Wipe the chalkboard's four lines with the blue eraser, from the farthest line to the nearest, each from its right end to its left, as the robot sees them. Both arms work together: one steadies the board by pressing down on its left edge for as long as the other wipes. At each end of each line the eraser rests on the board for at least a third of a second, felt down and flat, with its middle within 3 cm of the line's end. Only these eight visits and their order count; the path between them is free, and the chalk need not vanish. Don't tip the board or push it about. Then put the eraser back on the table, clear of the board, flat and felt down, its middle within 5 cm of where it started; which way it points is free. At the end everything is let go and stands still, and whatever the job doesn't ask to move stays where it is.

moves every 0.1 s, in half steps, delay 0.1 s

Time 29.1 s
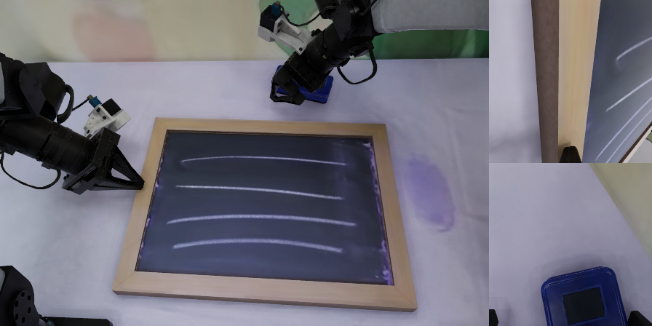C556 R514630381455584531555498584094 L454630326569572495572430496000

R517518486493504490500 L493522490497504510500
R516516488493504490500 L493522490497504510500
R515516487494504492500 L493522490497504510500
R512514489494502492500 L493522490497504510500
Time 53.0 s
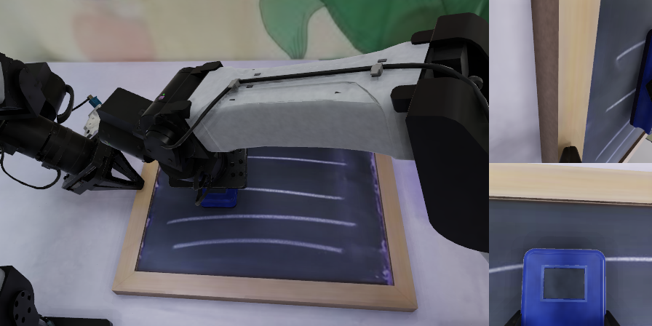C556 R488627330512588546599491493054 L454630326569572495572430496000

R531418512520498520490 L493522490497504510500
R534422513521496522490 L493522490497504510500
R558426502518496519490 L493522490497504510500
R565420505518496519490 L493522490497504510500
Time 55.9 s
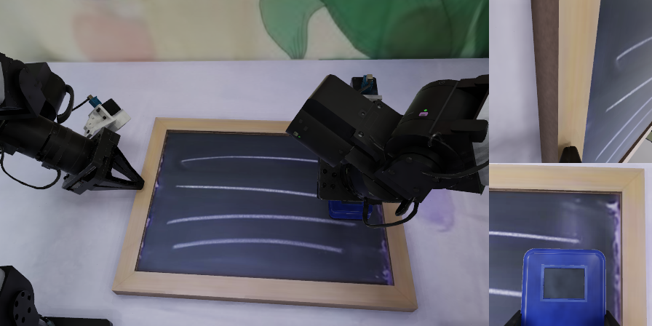C556 R531617321503586551600500494054 L454630326569572495572430496000

R501494504 L493522490495504511500
L493522490497504510500
L493522490497504510500
L493522490497504510500
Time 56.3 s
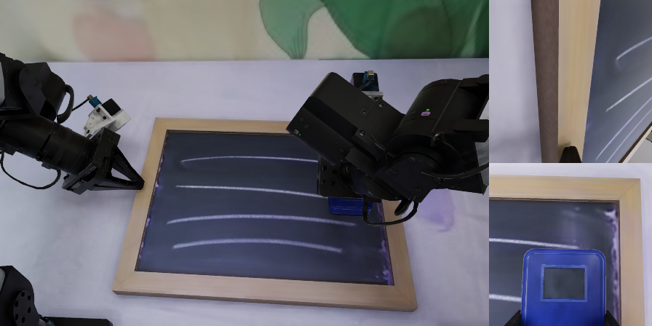C556 R531616322504584554600500494054 L454630326569572495572430496000

L493522490495504511500
R502514499 L493522490497504510500
R502530499 L493522490497504510500
R503550498 L493522490497504510500
R502562499502500499490 L493522490497504510500
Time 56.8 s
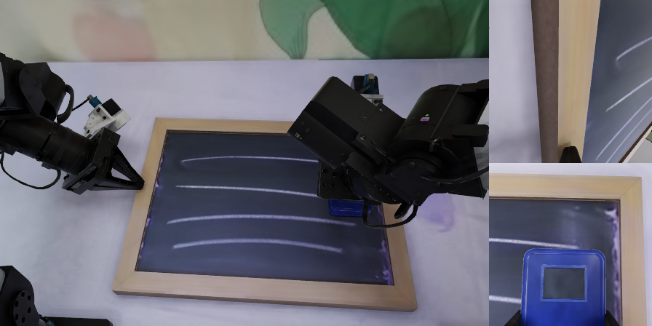C556 R532618322503584554600500493054 L454630326569572495572430496000

R498560501 L493522490495504511500
R496552505 L493522490497504510500
R494540505 L493522490497504510500
R491534501 L493522490497504510500
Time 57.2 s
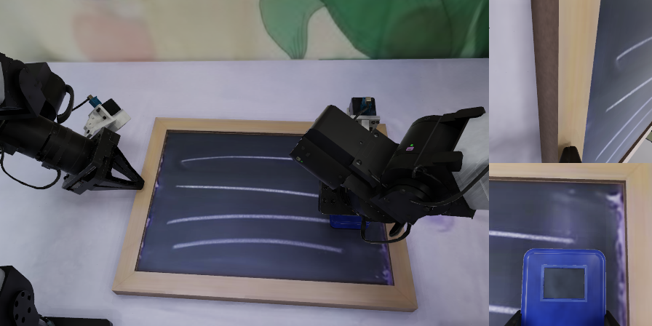C556 R533626322504584554600499493054 L454630326569572495572430496000

R495534496 L493522490495504511500
R498534494 L493522490495504511500
R497536492 L493522490497504510500
R499540491 L493522490497504510500
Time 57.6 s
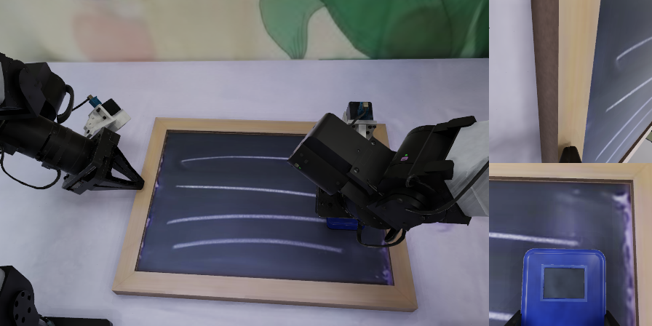C556 R532628322504583556600500494054 L454630326569572495572430496000

R499536491 L493522490497504510500
R499534491493500500490 L493522490497504510500
R500532493493500500490 L493522490495504511500
R500528493493500500490 L493522490497504510500
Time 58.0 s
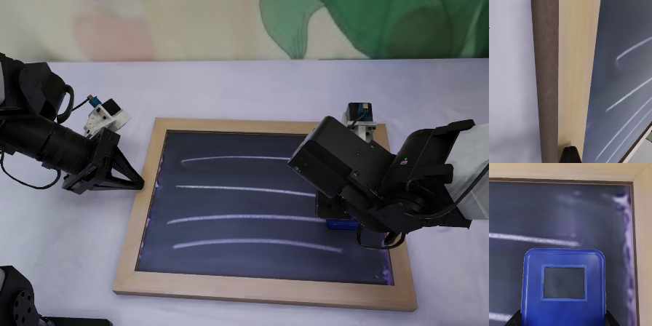C556 R532628322504582557600500494054 L454630326569572495572430496000

R500524493493500500490 L493522490497504510500
R498518494493500500490 L493522490497504510500
R492514496493500500490 L493522490495504511500
R486510498493500500490 L493522490497504510500
R474508499493500500490 L493522490497504510500
R463510500493500500490 L493522490497504510500
R451510501493502500490 L493522490497504510500
R443510499494502502490 L493522490497504510500
R433508499494502502490 L493522490497504510500
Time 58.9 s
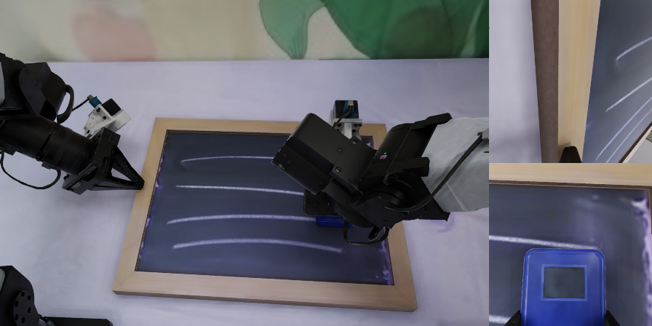C556 R527628324503582557600500495054 L454630326569572495572430496000

R427508501496504501490 L493522490497504510500
R418508502494504499490 L493522490497504510500
R414510503494504499490 L493522490497504510500
R437510501496504498490 L493522490495504511500
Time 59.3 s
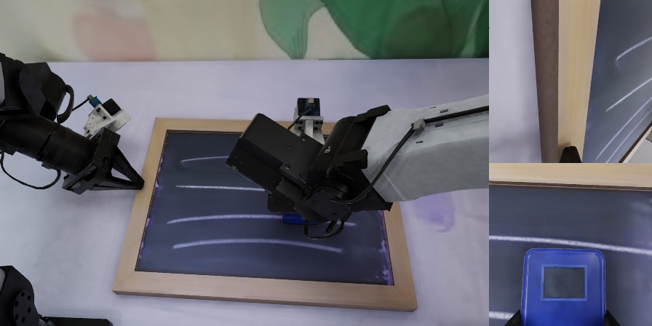C556 R514628325502583556600501496054 L454630326569572495572430496000

R440510499495506496490 L493522490497504510500
R438510500496506495490 L493522490497504510500
R428512503496506495490 L493522490497504510500
R422512502496504495490 L493522490495504511500
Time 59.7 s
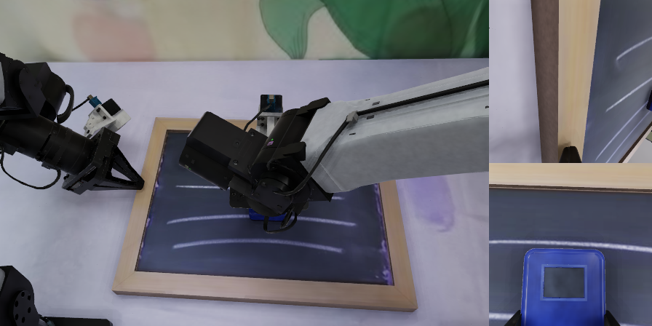C556 R502628326501583556600502495054 L454630326569572495572430496000

R425514502495504494490 L493522490497504510500
R437514501495504494490 L493522490497504510500
R436516500495504494490 L493522490497504510500
R442518498496504491490 L493522490495504511500
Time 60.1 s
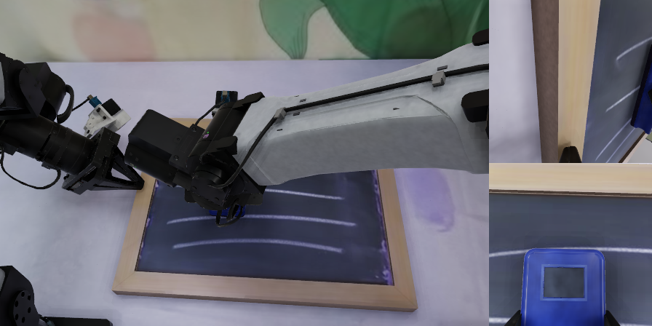C556 R487627328500583556600503496054 L454630326569572495572430496000

R442518498497504492490 L493522490497504510500
R466520495496504491490 L493522490497504510500
R478522494496504491490 L493522490497504510500
R481522494496504491490 L493522490497504510500
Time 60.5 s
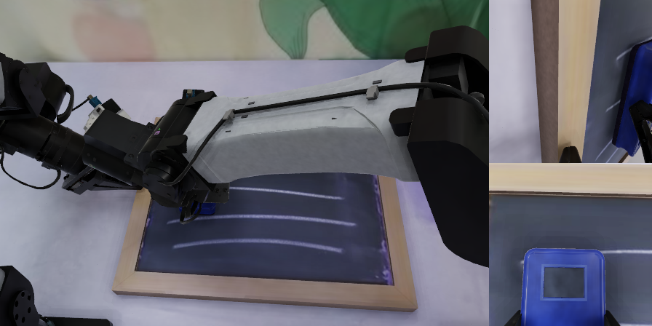C556 R477627329500583556600503495054 L454630326569572495572430496000

R475522496497504492490 L493522490497504510500
R476522495497504492490 L493522490497504510500
R484524492497504492490 L493522490495504511500
R488522494497504492490 L493522490497504510500
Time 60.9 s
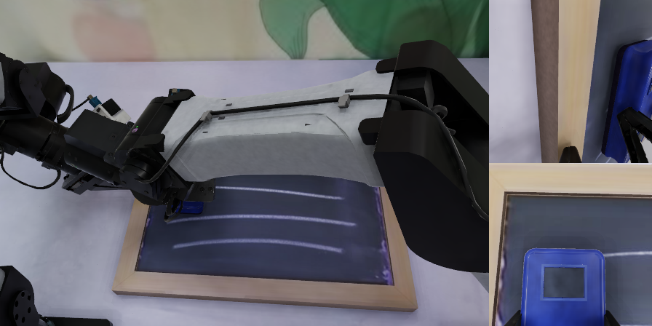C556 R472628329500583556600503495054 L454630326569572495572430496000

R491524494497504492490 L493522490497504510500
R489524495497502492490 L493522490497504510500
R490524493497502492490 L493522490495504511500
R494524492497502492490 L493522490495504511500
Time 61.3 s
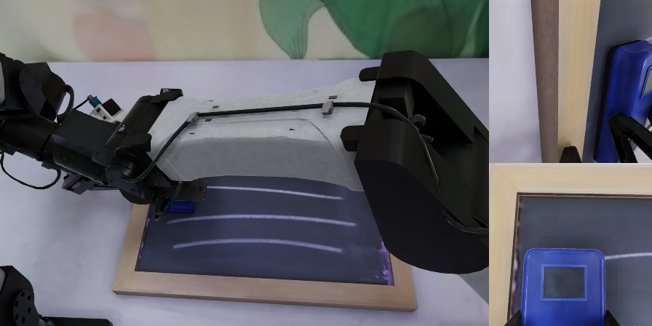C556 R469628330501583556600503494054 L454630326569572495572430496000

R499522491497502492490 L493522490497504510500
R501522492497502492490 L493522490497504510500
R504522492497502492490 L493522490497504510500
R503522493498502494490 L493522490497504510500
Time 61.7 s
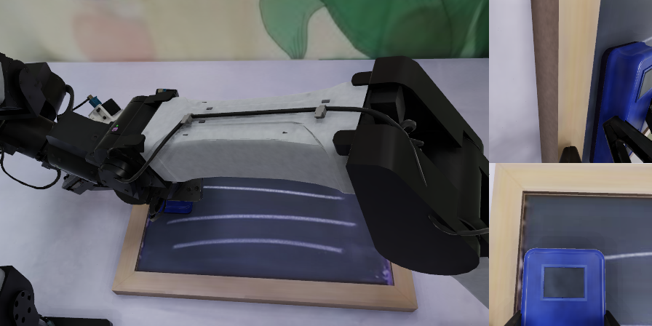C556 R468628330501583555600502495054 L454630326569572495572430496000

R504524492498502494490 L493522490497504510500
R504524492498504494490 L493522490497504510500
R503522493496502495490 L493522490495504511500
R503520493495502496490 L493522490495504511500
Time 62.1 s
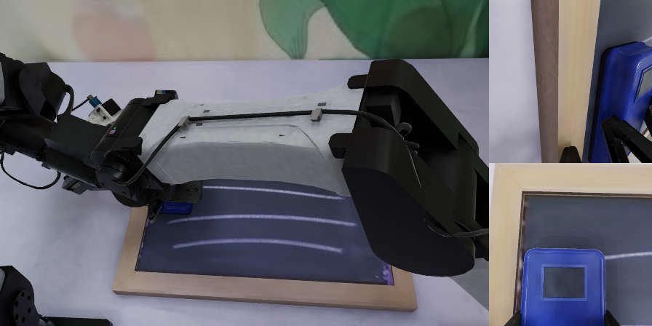C556 R468628330502582556600501494054 L454630326569572495572430496000

R504518492493500497490 L493522490497504510500
R505518494493500497490 L493522490497504510500
R504518495493500497490 L493522490495504511500
R504518495 L493522490497504510500
R503518493 L493522490497504510500
